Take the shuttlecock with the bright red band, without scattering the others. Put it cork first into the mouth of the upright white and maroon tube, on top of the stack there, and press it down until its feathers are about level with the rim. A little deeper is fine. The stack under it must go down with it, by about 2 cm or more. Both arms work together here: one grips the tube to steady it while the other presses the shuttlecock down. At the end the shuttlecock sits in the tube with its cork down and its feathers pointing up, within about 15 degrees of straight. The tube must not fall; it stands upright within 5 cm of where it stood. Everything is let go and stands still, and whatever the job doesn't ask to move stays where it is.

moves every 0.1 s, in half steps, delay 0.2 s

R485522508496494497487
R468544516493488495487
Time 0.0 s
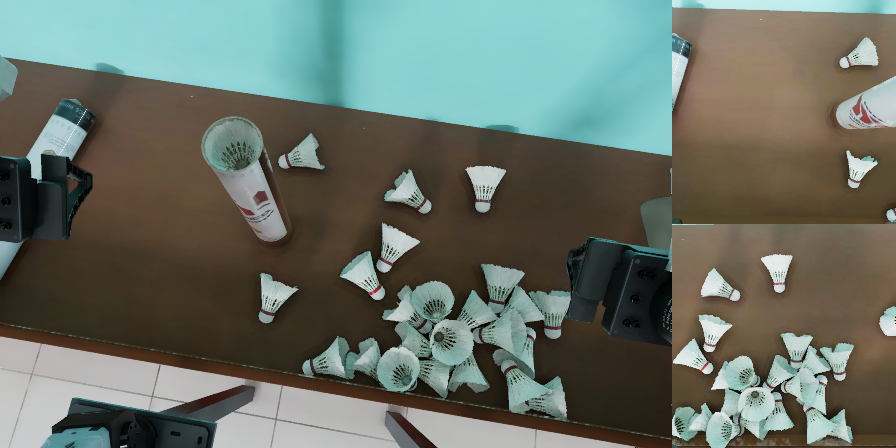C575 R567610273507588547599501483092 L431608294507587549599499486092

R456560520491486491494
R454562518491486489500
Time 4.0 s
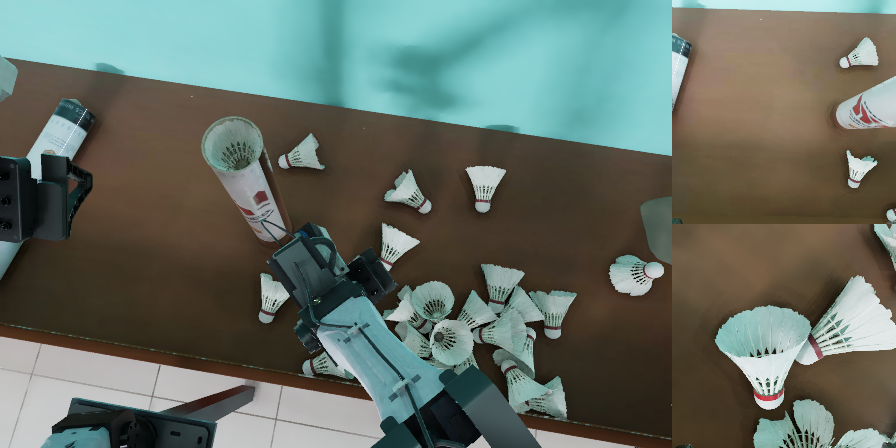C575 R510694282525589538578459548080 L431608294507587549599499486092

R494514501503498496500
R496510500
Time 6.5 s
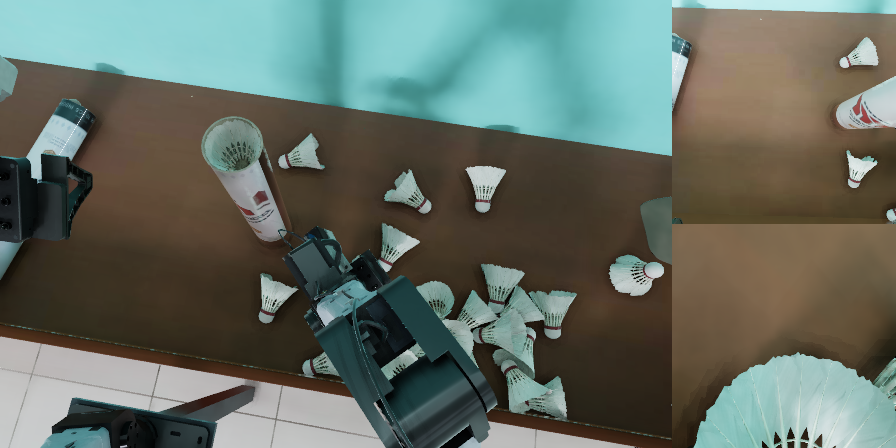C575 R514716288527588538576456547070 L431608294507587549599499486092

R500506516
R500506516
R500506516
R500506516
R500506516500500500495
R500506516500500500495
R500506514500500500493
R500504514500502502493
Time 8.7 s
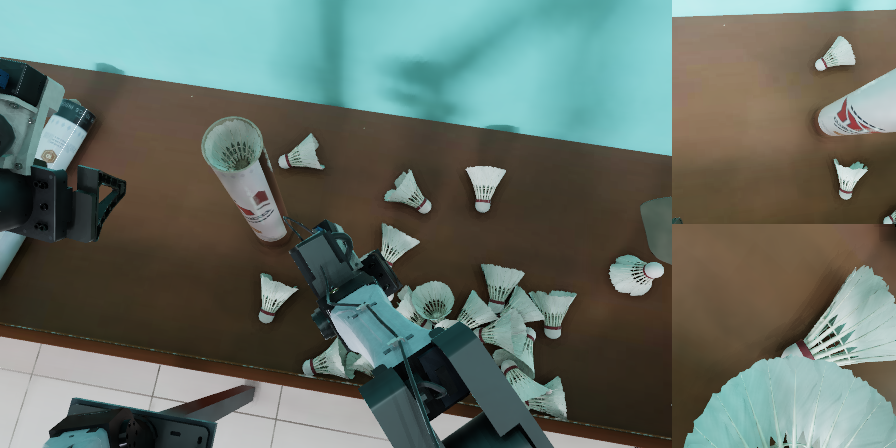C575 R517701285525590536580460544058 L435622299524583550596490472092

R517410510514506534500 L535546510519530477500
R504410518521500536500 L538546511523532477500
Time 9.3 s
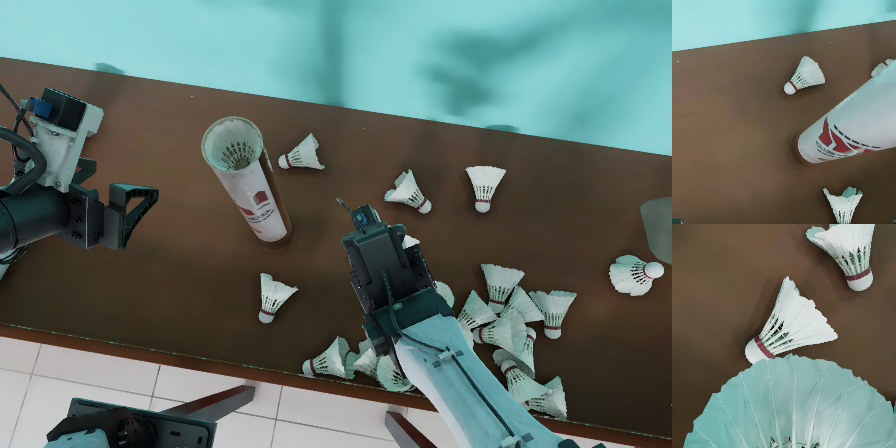C575 R523683287509589545590474534058 L440636304543571555587483454092

R469406530527488523500 L534530500522526479500
R467406528527486521500 L534530498522526479500
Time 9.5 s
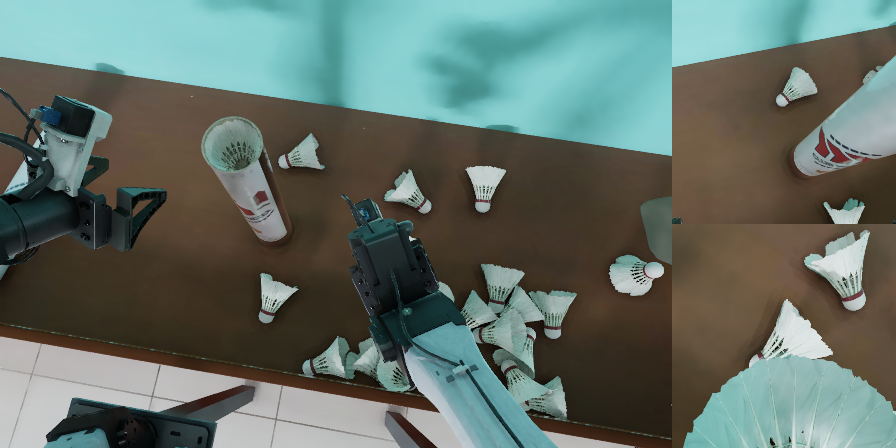C575 R521677289503586551591476534058 L442639305549566557584483449092

R464398533531486520500 L532530498522526479500
R470414532526488517500 L526522495514522482500
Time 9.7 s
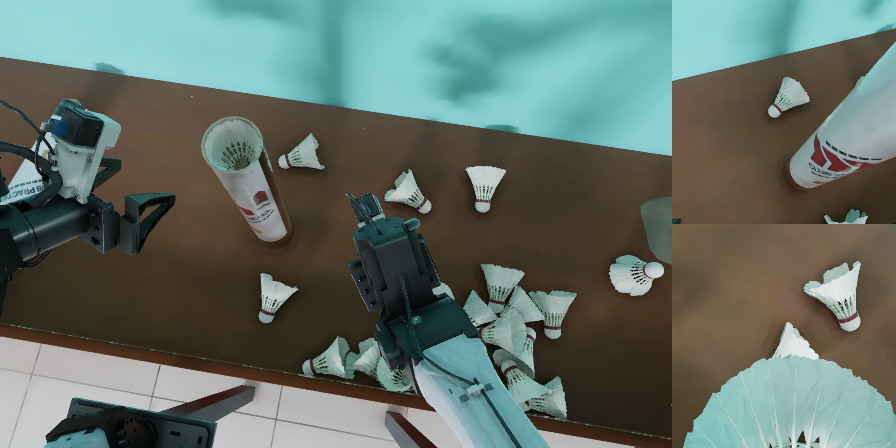C575 R520673290500584554591478535058 L443642305553562558581483445092

R466408533526488515500 L525520493514522482500
R460396533528486517500 L526518497520522483500
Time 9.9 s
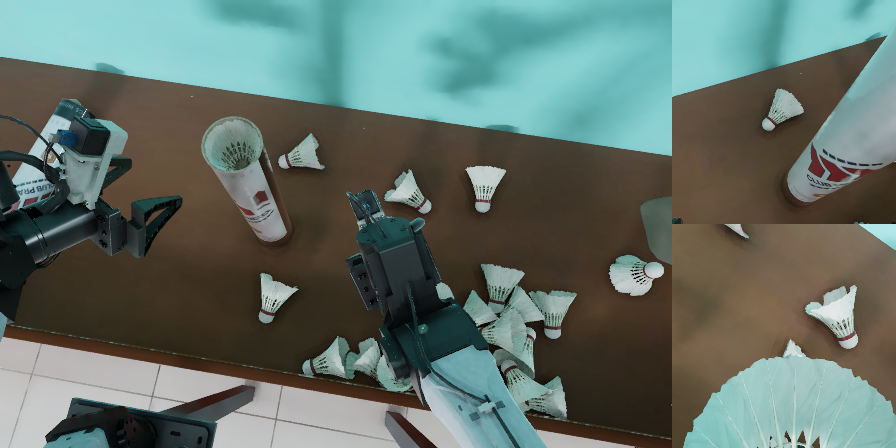C575 R518667291494580560591480536058 L445645305559556558577482439092

R456376536535486520500 L528526495520522481500
R462392531530488516500 L523522491512518482500
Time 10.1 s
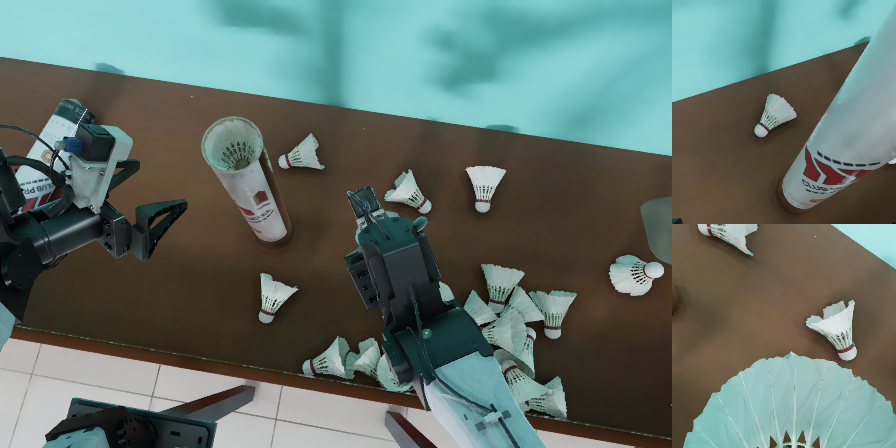C575 R517664293492578563591480536058 L446647306563551559574485435092

R459392527530486516500 L525520489512520482500
R455390524530486516500 L525516493516522484500
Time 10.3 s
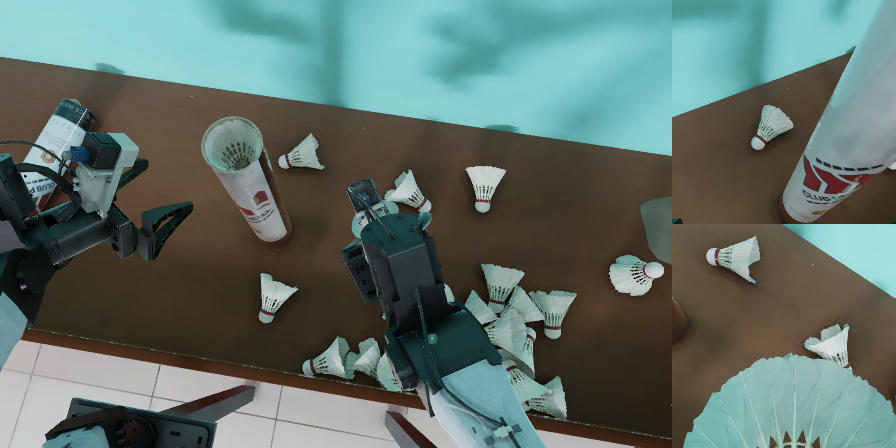C575 R515657295488572568591481536058 L448650306567547558571485431092

R450376522533484518500 L529522490518524482500
R456388520528486517500 L525518487512520484500
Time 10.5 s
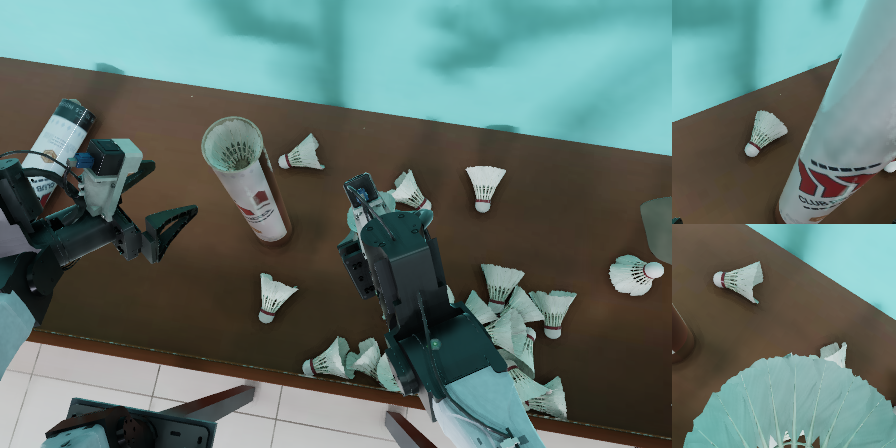C575 R513653296485569571591481537058 L449651307570542558568486428092

R458388517528486517500 L526516485512520484500
R454386516530486516500 L529514486516522484500
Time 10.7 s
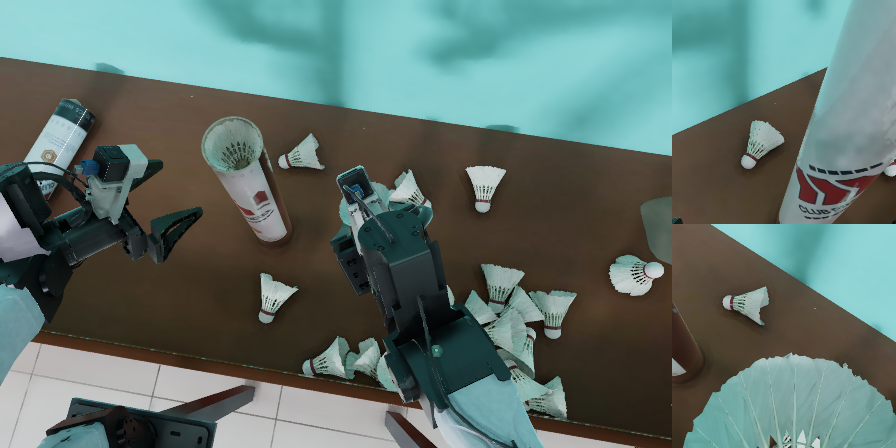C575 R511646297481564574591482538058 L451654307574537556564487425092

R447372515534484518500 L532520486516526482500
R457386511528486517500 L528518482508522483500
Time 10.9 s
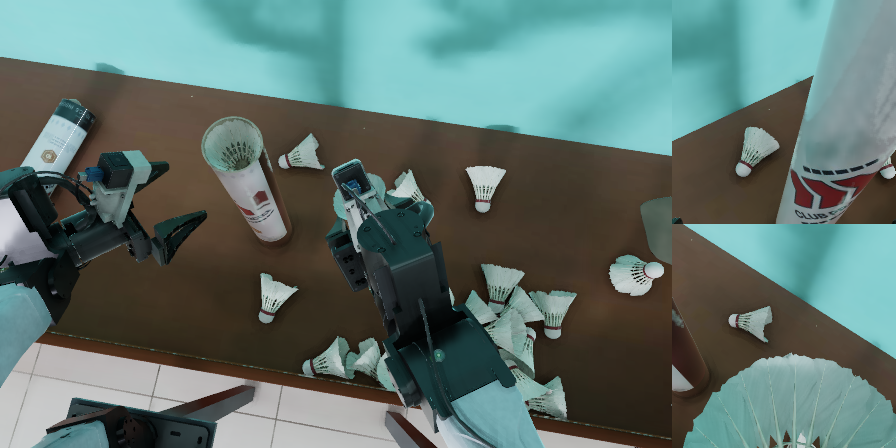C575 R508642298479561577590483539058 L452654307576532556562492422092

R459388509528488517500 L530516480508522483500
R455384508529488519500 L536516481512524482500
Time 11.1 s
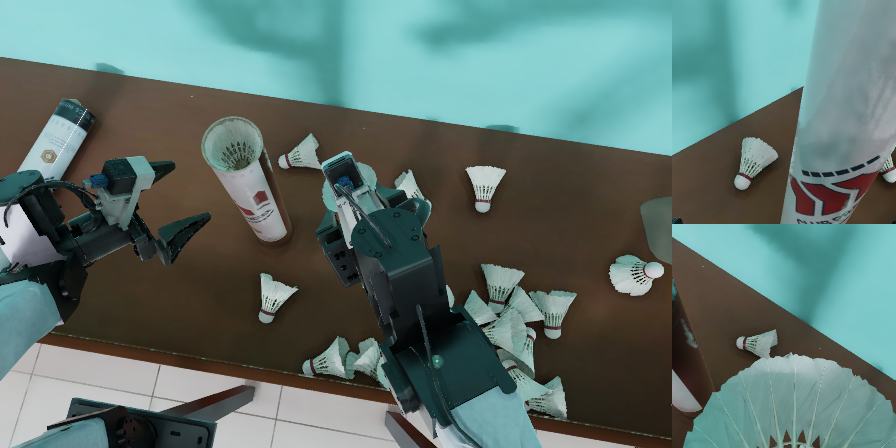C575 R505636299475555580590483540058 L453657307579528554558493419092

R449372508531486520500 L542524481510528481500
R460386505527488519500 L535522477500524482500
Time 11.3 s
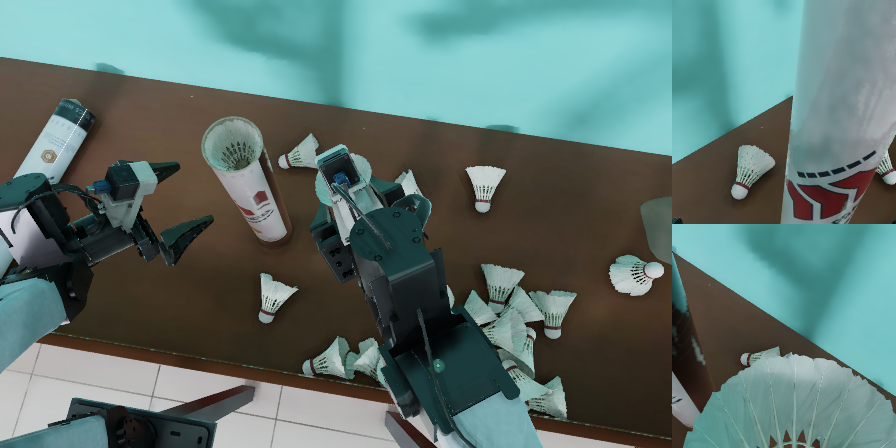C575 R503632300472551581590483541058 L454657307582523553555499416092

R456388505527488521500 L533518478496522484500
R450386504527488523500 L532514482500522486500
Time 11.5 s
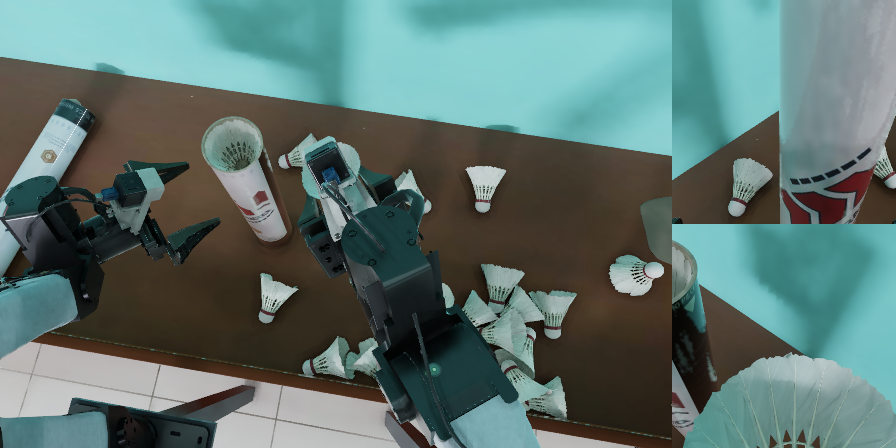C575 R500625301468545584589484542058 L457660307585519549550499413092

R440376507529486525500 L534520484502524488500
R452400506523488519500 L528518482497520488500
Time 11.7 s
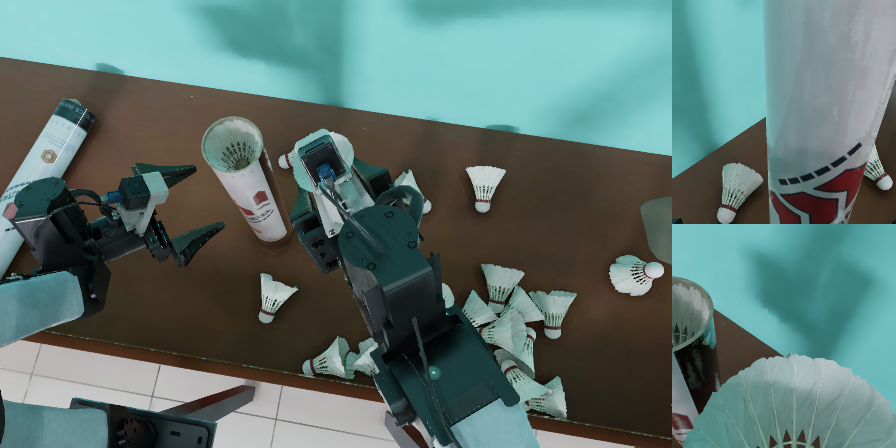C575 R497620302465539585589485543058 L458661307587516546547501412092

R447416511517490520500 L524512485497516490500
R436424516517490522500 L521504487499514492500
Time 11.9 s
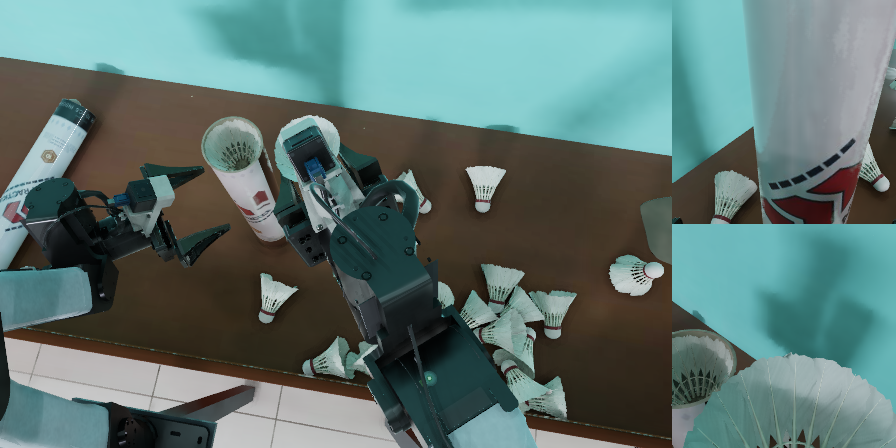C575 R494614303462533587589486544058 L460663306589514544544501410092

R430418521517488526500 L519508488497514492500
R447428515515492522500 L517506490495512493500
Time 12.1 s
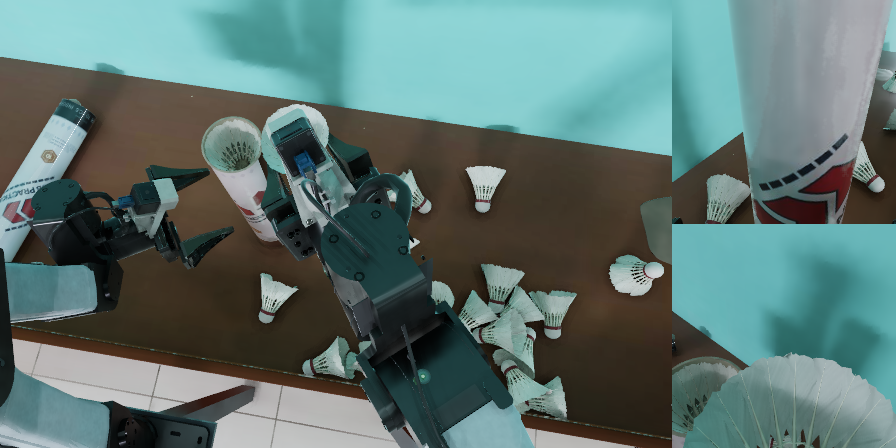C575 R489609304458527587588488546058 L461664306590512541541501409092

R454440516511494521500 L513502490497510494500
R455448514510494519500 L511498493497508494500
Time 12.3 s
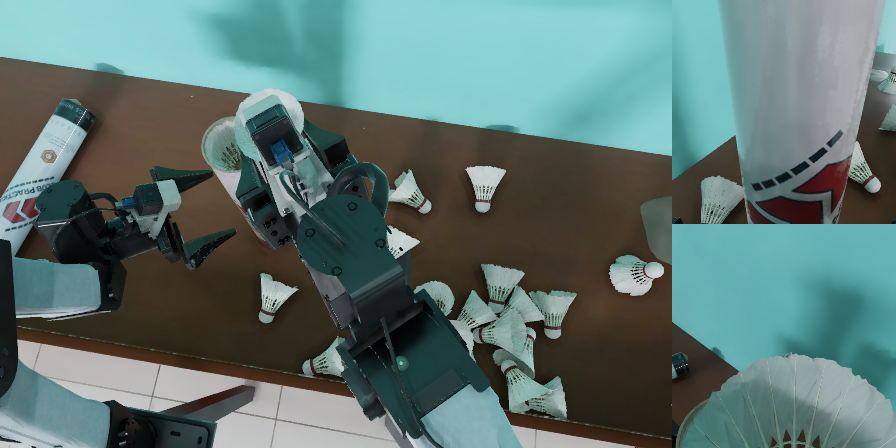C575 R484606306456522587588491547058 L462665305591512540540500408092

R458454515508494517500 L509496493498508496500
R463460513508494515500 L509498493496508497500
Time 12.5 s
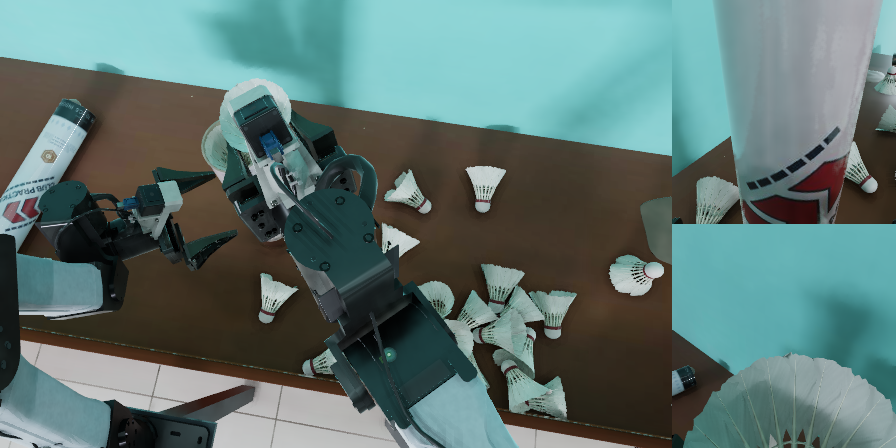C575 R481605307454519587587494548058 L462665305591511539540501408092

R469456510508496513500 L509498493498508496500
R473456507507496511500 L507492495504508498500
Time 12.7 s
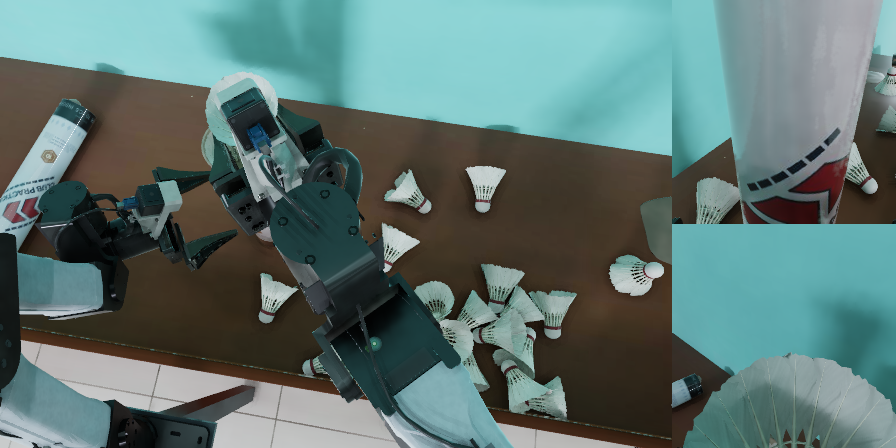C575 R478605309453518586587495549058 L462665305591512539539498408092

R475456507507496511500 L507492495504508498500
R477458509507498511500 L507494495504508498500
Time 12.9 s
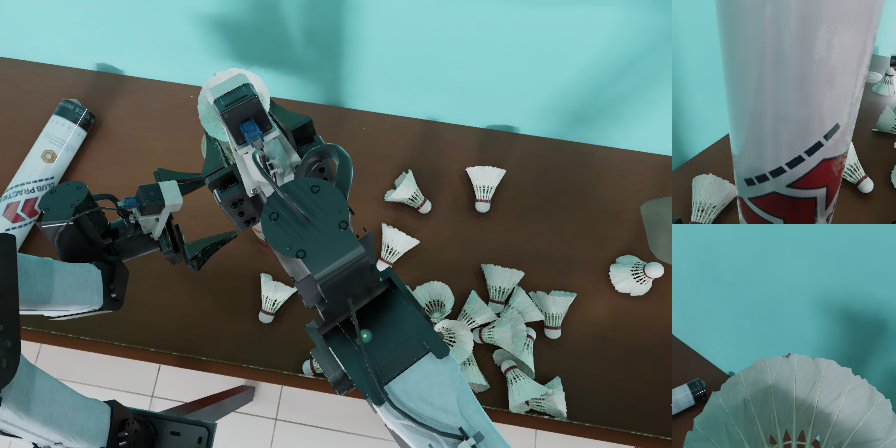C575 R476605309452517586587497549058 L462665305591511539539498408092

R477462509507498511500 L508494497502508498500
R477462509507498511500 L508494497502506498500
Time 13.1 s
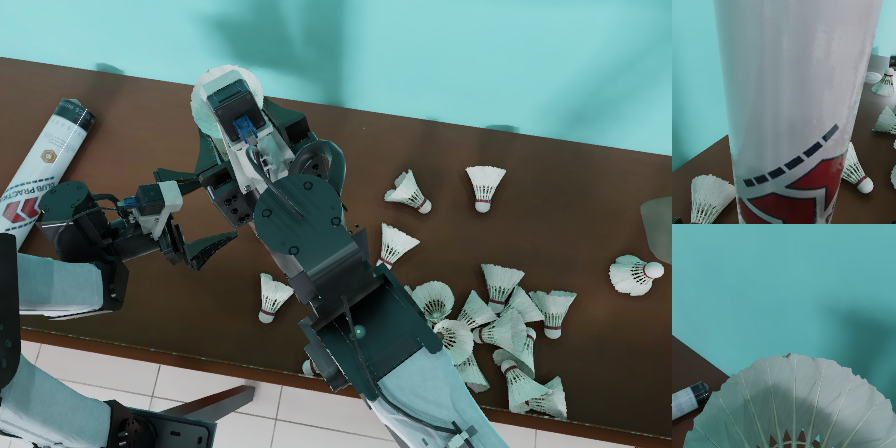C575 R475605310451516586587497550058 L462665305592511539539498408092

R485462506507498509500 L508494497504506498500
R490458503507498509500 L508494497504506498500
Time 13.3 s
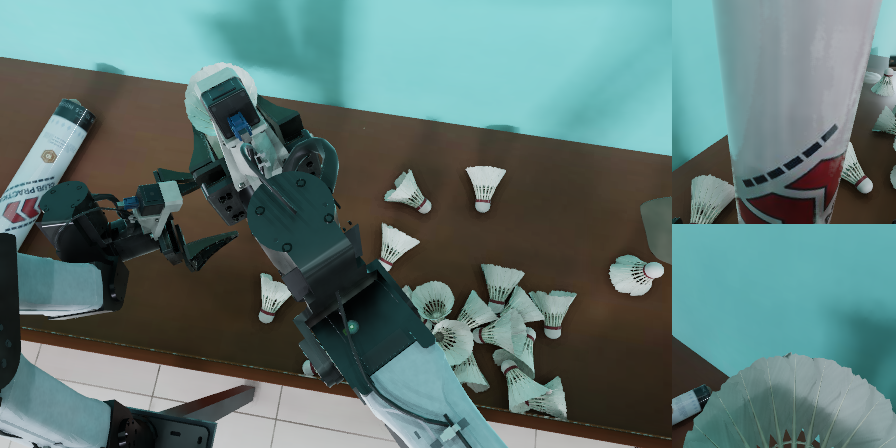C575 R474605311451516586587498550058 L462665305592511539539497408092

R492456501509498509500 L507498495500506498500
R492456501509498509500 L507498495498506496500
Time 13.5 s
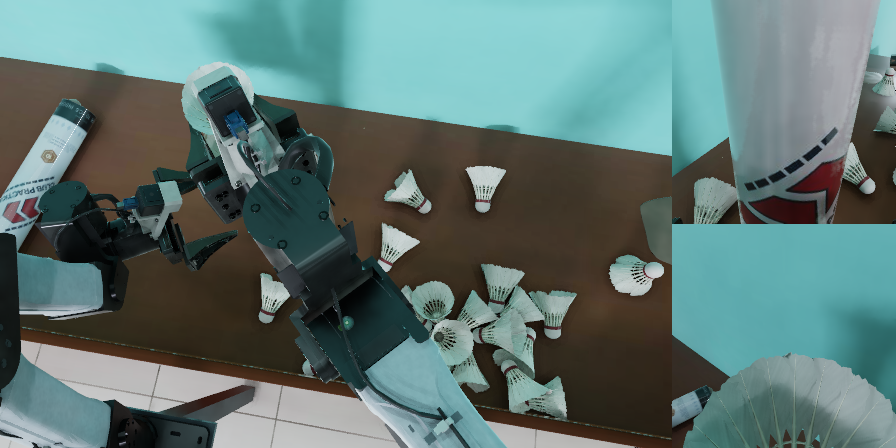C575 R473605311451516586587499550058 L462665305592511539539500408092

R492460501507498507500 L507498495498506496500
R494464501507498505500 L507498495498506496500
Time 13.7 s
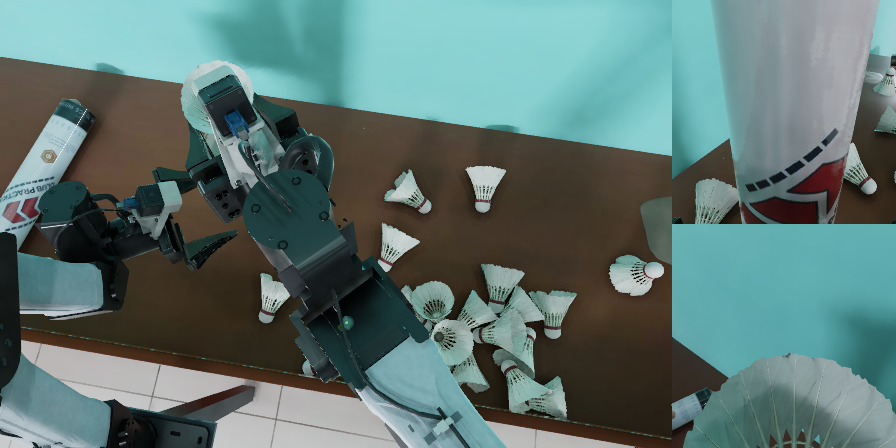C575 R473605311451514586587499550058 L462665305592511539539500408092

R494462501507498505500 L507498493498506496500
R494464501507498505500 L507498495498508498500
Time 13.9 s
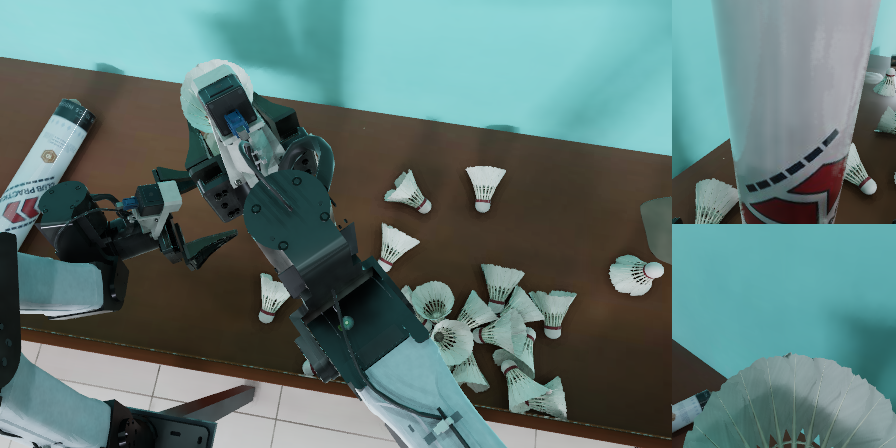C575 R473605311451514586587499550058 L462665305592511539539500408092

R494462501507498505500 L507498493498508498500
R494464501507498505500 L508494497504506498500
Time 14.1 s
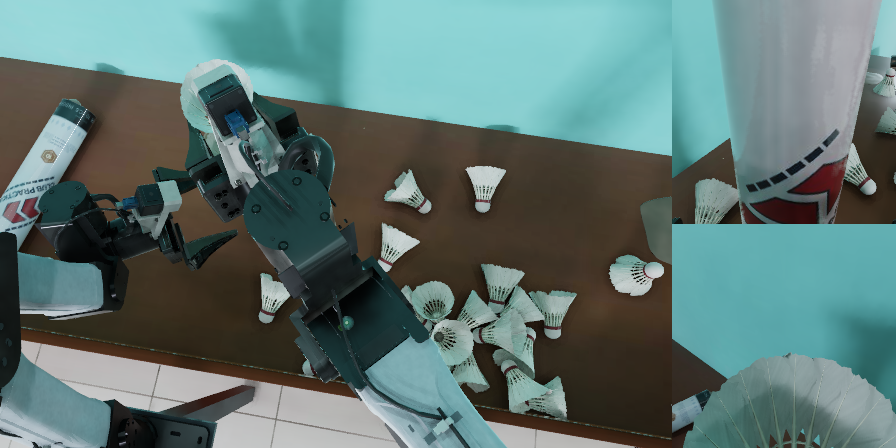C575 R473605311451514586587499550058 L462665305592511539539497408092

R494462501507498505500 L506488499508506499500
R494464501507498505500 L508492497502506498500
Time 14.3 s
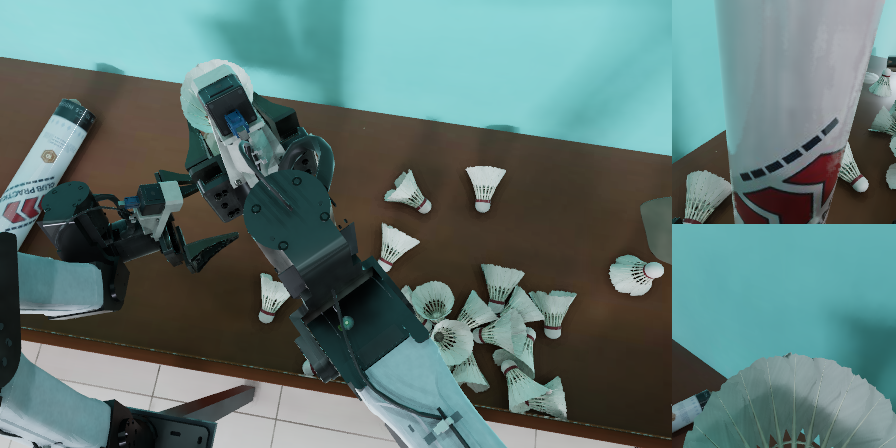C575 R473605311451514586587499550058 L462665305592511539539498408092

R494462501507498505500 L507496495498506498500
R494464501507498505500 L507494495502506498500
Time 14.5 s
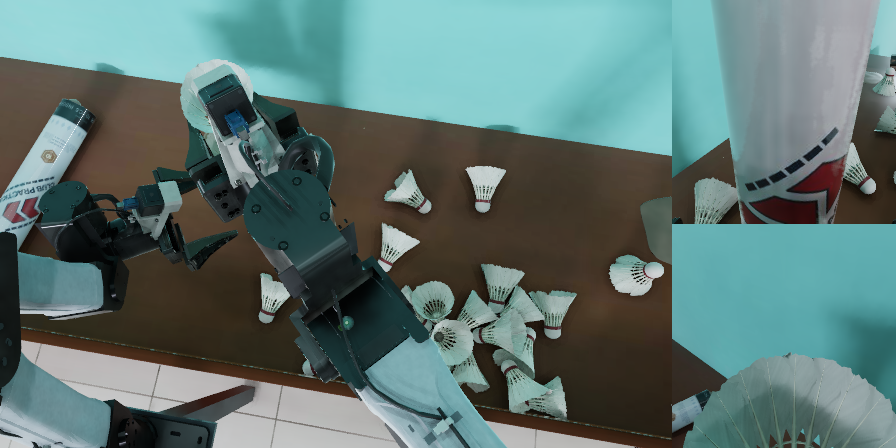C575 R473605311451514586587499550058 L462665305592511539539498408092

R494462501507498505500 L508492497504506498500
R494462501507498505500 L508492497504506498500
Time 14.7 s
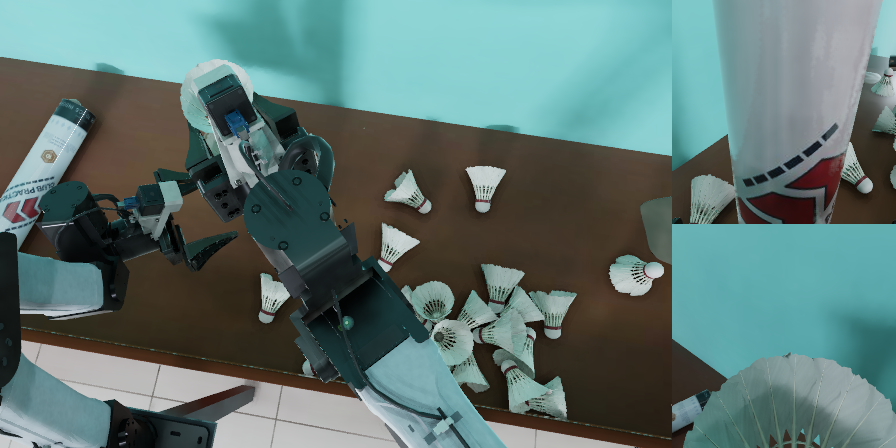C575 R473605311451514586587499550058 L462666305592511539539497408092

R494464501507498505500 L507496495500506498500
R494464501507498505500 L507498495498506498500
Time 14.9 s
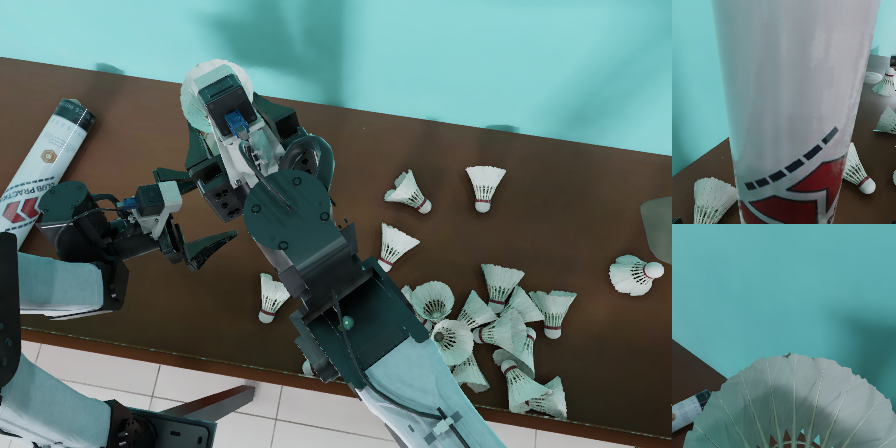C575 R473605311451514586587499550058 L462665305592511539539500408092

R494462501507498505500 L507498495498506498500
R494464501507498505500 L507494495502506498500
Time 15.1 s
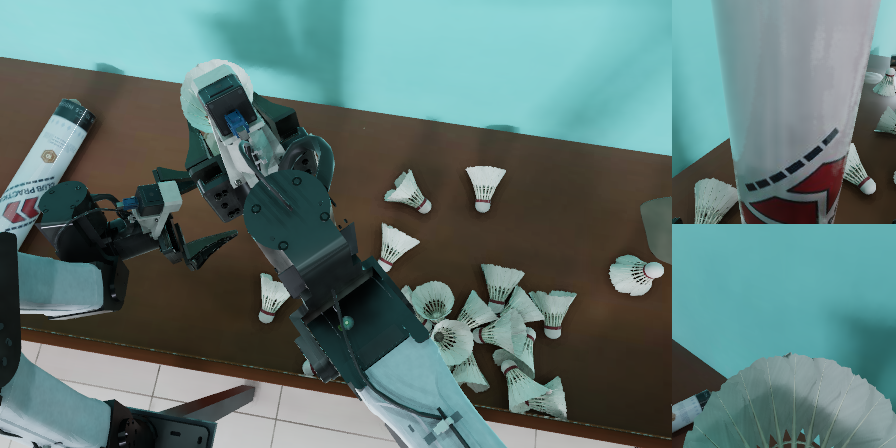C575 R473605311451514586587499550058 L462665305592511539539498408092

R494462501507498505500 L508492497504506498500
R494462501507498505500 L508492497504506498500
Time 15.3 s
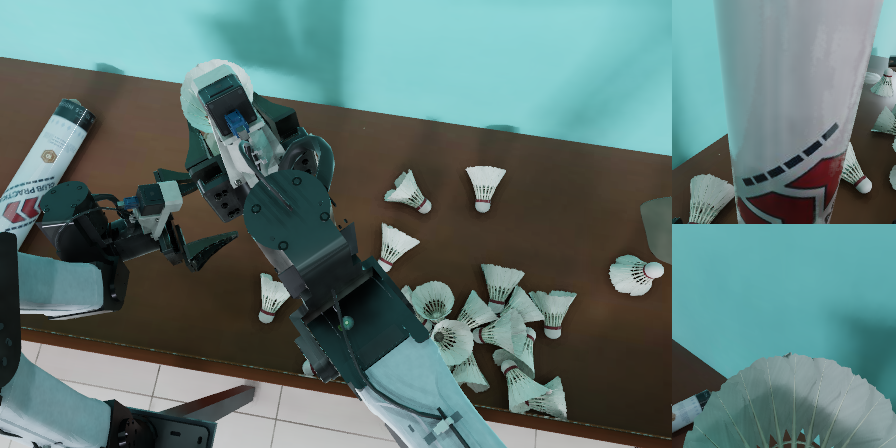C575 R473605311451514586587499550058 L462665305592511539539497408092

R494464501507498505500 L507496495500506498500
R494462501507498505500 L507498495498506498500
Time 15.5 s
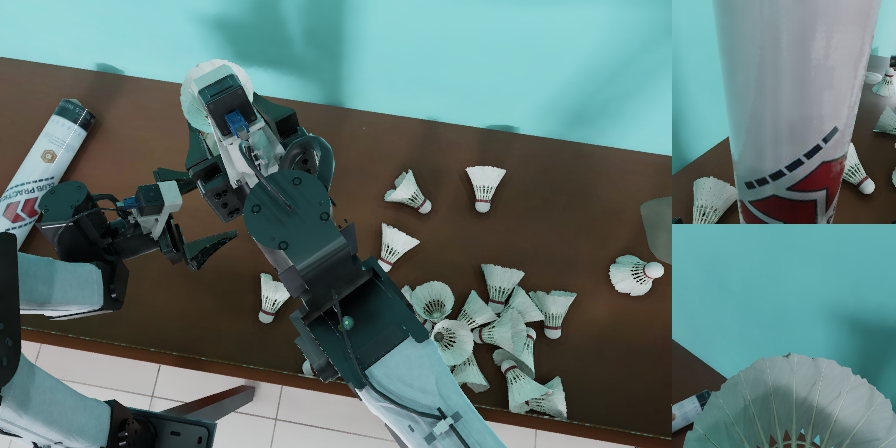C575 R473605311451514586587499550058 L462665305592511539539499408092

R494464501507498505500 L507498495500506498500
R494462501507498505500 L508494497502506498500
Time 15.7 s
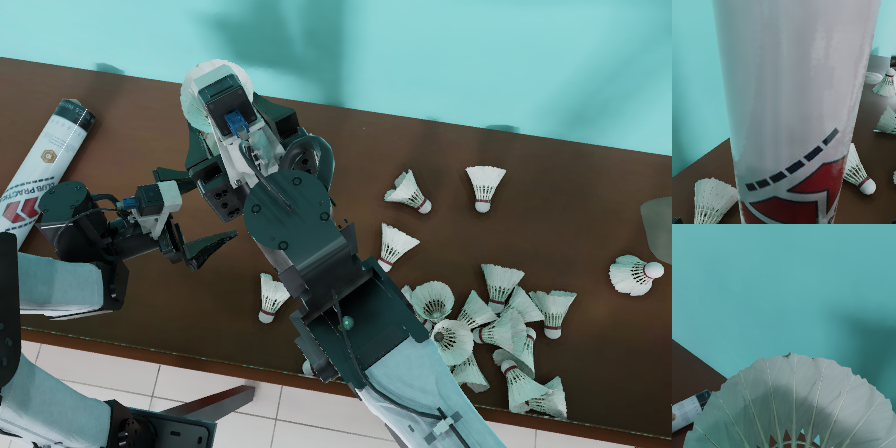C575 R473605311451514586587499550058 L462665305592511539539498408092

R494464501507498505500 L508494497504506498500
R494462501507498505500 L508494497502506498500
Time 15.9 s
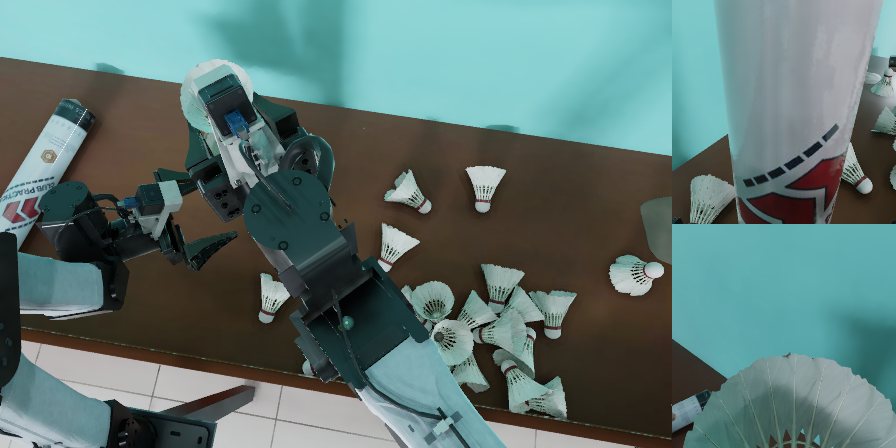C575 R473605311451514586587499550058 L462665305592511539539498408092

R494464501507498505500 L507498495500506498500
R494464501507498505500 L507498495498506498500
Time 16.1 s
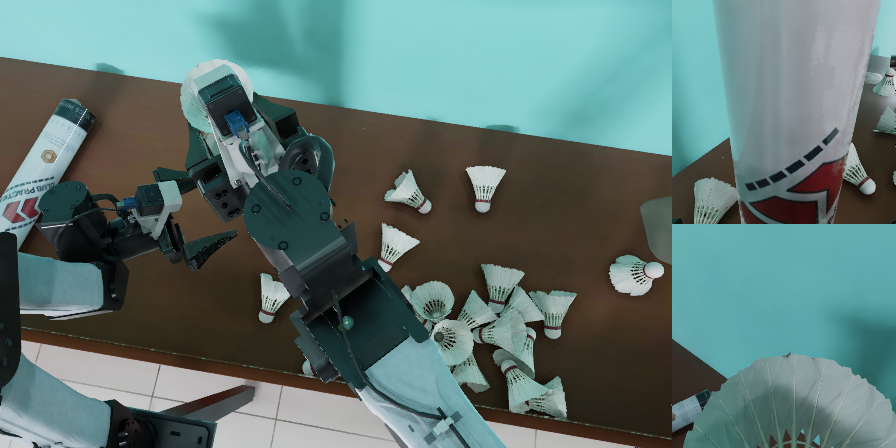C575 R473605311451514586587499550058 L462665305592511539539500408092

R494464501507498505500 L507498495498506498500
R494464501507498505500 L507496495502506498500
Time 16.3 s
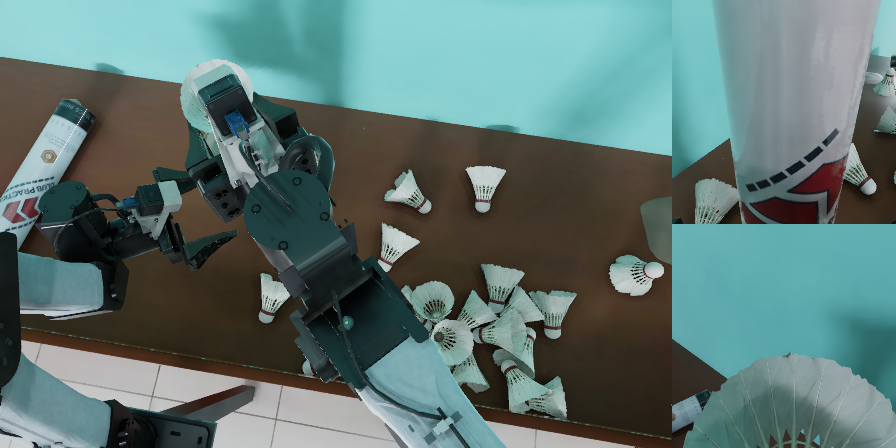C575 R473605311451514586587499550058 L462665305592511539539498408092

R494464501507498505500 L508492497504506498500
R494468501505498505500 L508494497502506498500
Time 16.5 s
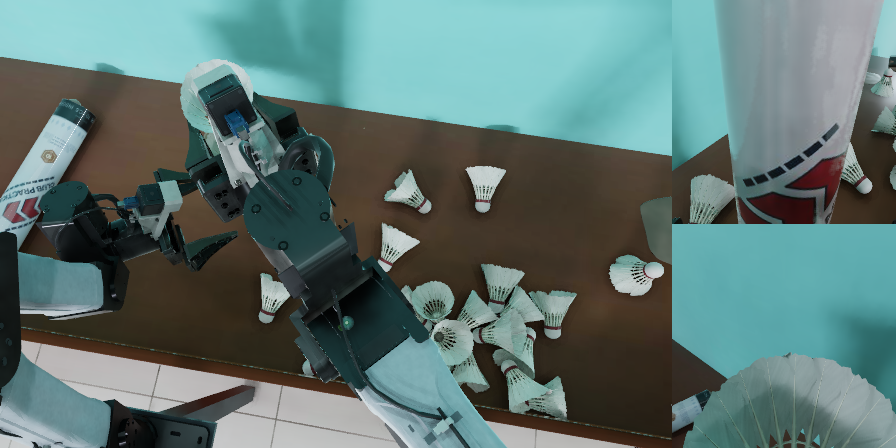C575 R473604311451514586587499550058 L462665305592511539539498408092

R494480499 L507498495500506498500
R496490499 L507498495500506498500
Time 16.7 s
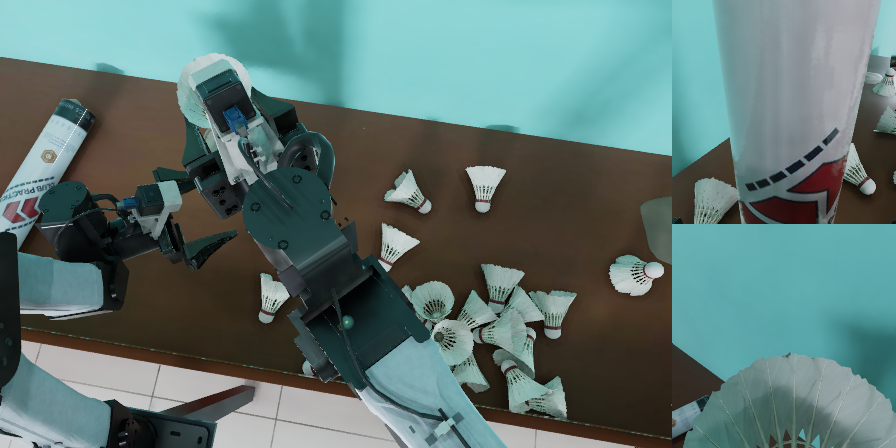C575 R473601312450512586587500550058 L462665305592511539539499408092

R496496499 L507498495500506498500
R496496499 L507498495500506498500
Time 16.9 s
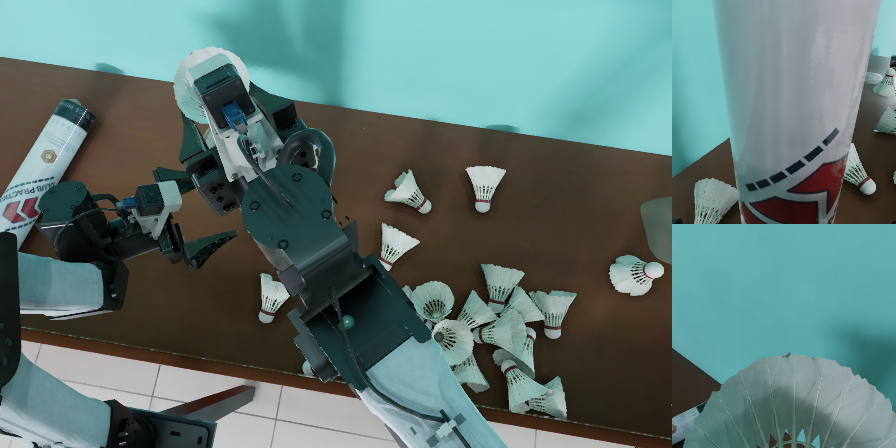C575 R473600312450511586587500550058 L462665305592511539539499408092

R496510499 L531500504500506498500
R498524496 L552502516500506498500
R498550496 L557506521494504497500
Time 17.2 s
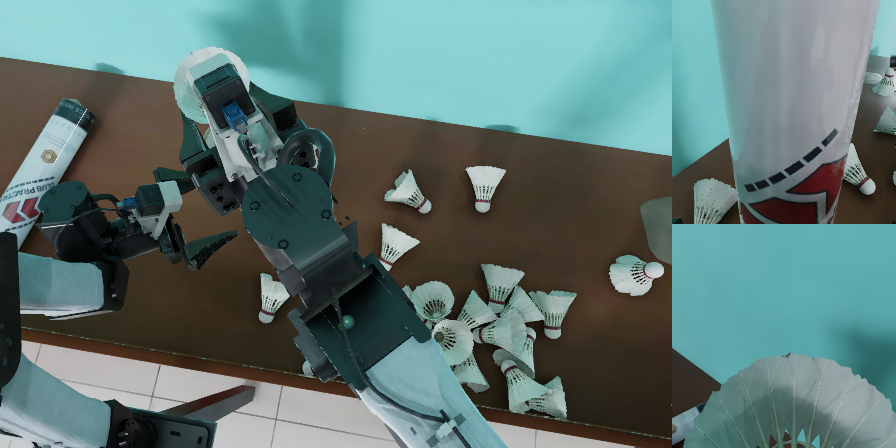C575 R473600312450511586587500550058 L463664305592510537538501407092

R500584496494500497500 L546506530490496497500
R500608496489500493500 L530502531492492499495
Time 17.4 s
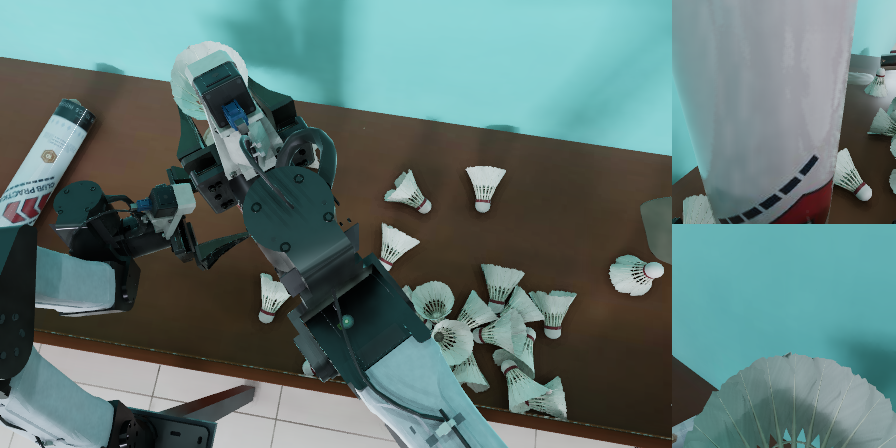C575 R473598312450506586587501550058 L470665305594509533533502406092

R500610496489500491500 L520500528494492499495
R499598494491500493500 L509498523498494500491
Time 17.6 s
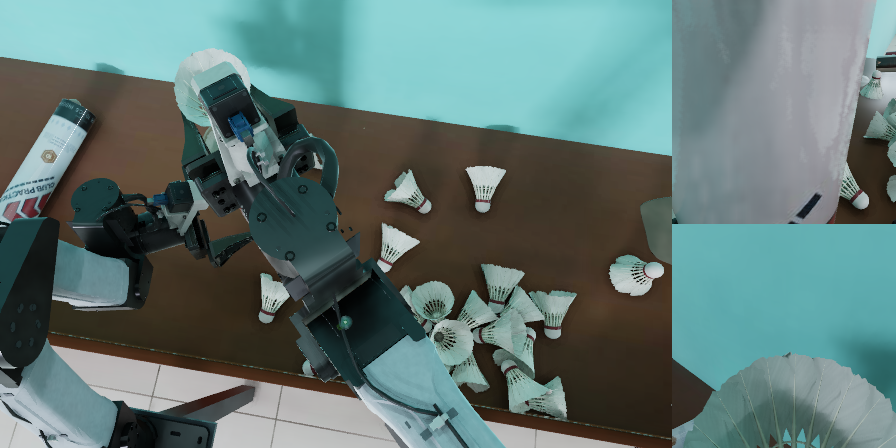C575 R472604312450507586587501550058 L473665306594510533533500406090

R501588494491500493500 L502498518498494500491
R503576494491500493500 L500498514500496500491
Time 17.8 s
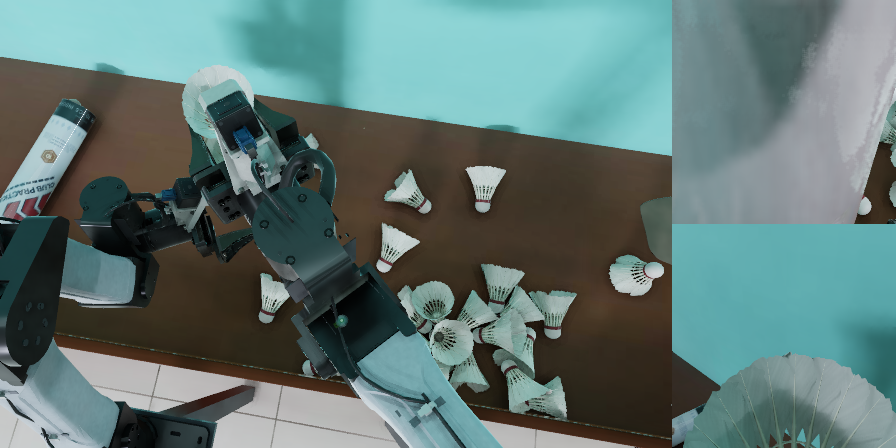C575 R472610312450508586586501550058 L474666307593510534535499406085

R503570494493500495500 L499498510500498500491
R503562494493500495500 L501498510500498498491
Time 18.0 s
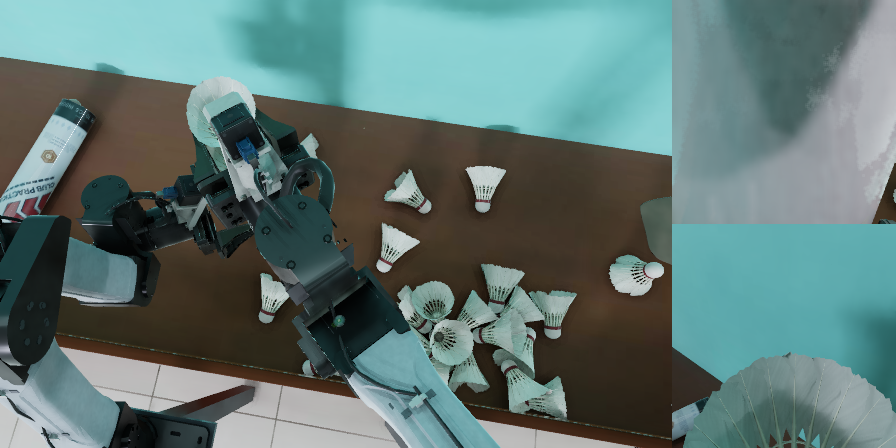C575 R472614312450509586586500550058 L474666308593510535535499407078

R503560494493500493500 L501498510500498498491
R505554493493500495500 L501498508498498500491
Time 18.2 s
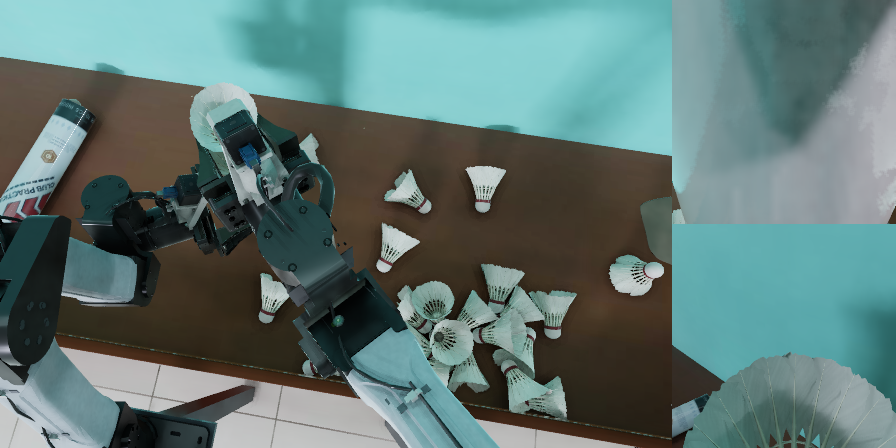C575 R472616312450508586586501550058 L474666308593510535536499407071

R505548493493500495500 L501498508498500500491
R505544493491500495530 L501498506500500500495
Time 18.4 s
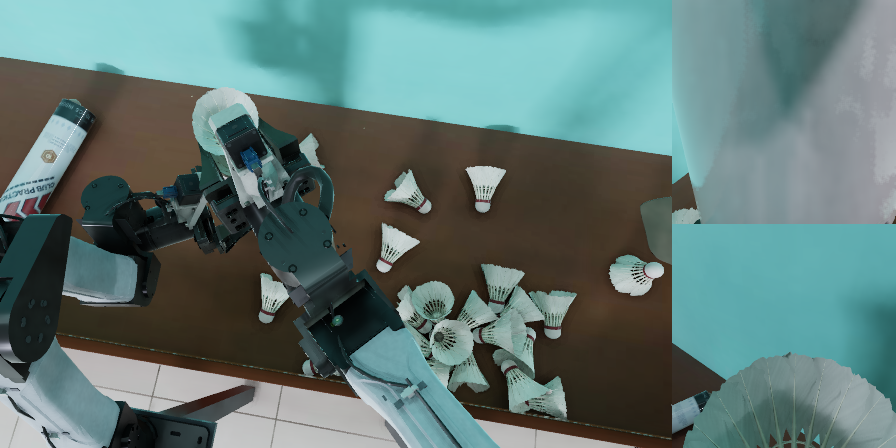C575 R472617312450508586586501550058 L474666308593510536536499407067

R503540494493500495530 L500498504500500500495
R505536493493500495516 L500498504500498500495
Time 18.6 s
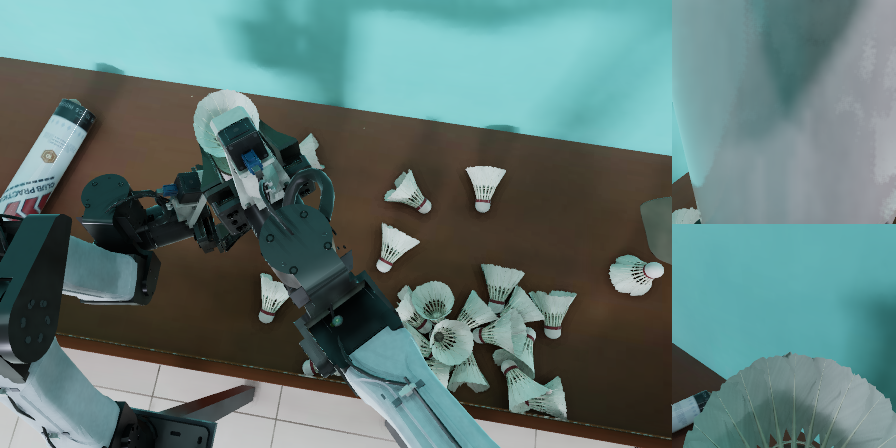C575 R472618312450508586586500550071 L474666309593510536536498407067

R505538493493500495500 L500498504500498500506
R505538493493500495500
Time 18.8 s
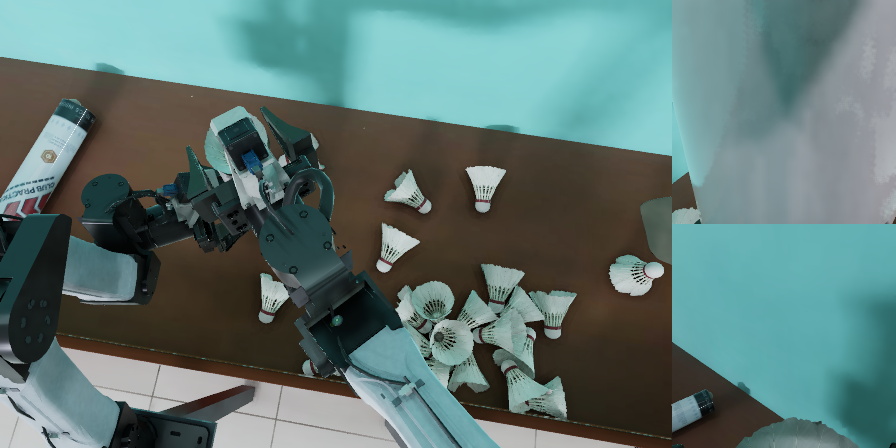C575 R472618312450508586586501550087 L474666309593510536536498407067

R505536493493500495500 L500498504
R505528493480500486500 L500498504
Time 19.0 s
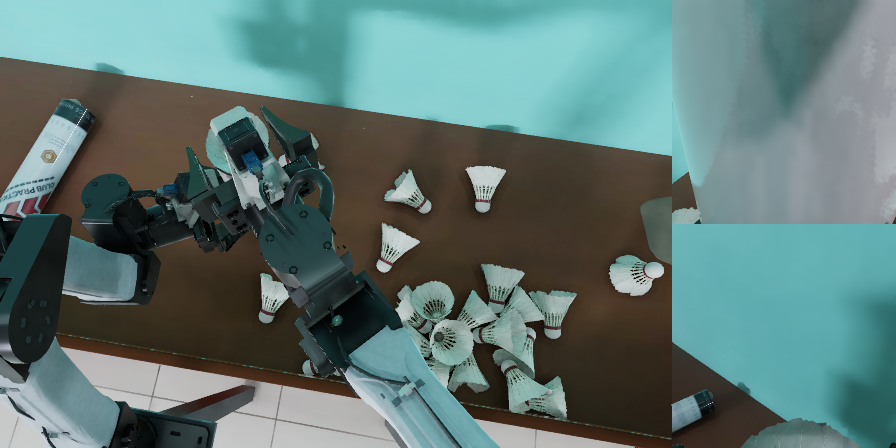C575 R472618312450508586586501550087 L474666309593510536536498407067

R505518493467500480500
R503480496467500480500
R500428500476500489500 L500498504
